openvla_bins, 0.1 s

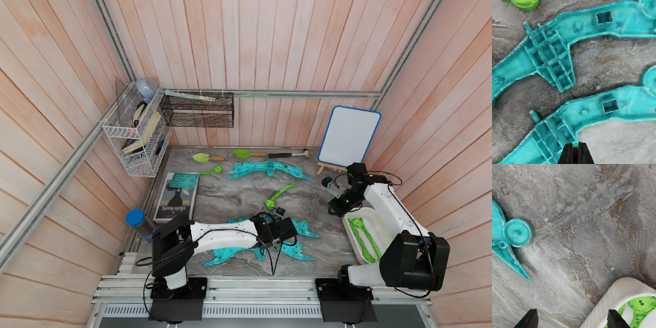R 367 184 824, -12 51 85, 82 -43 37, 50. L 95 286 789, 19 29 94, 87 40 -30, 4. Camera 886, 1 -65 -76

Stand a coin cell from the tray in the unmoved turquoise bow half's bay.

128 128 128 128 128 128 137 136 133 126 130 127 123 1
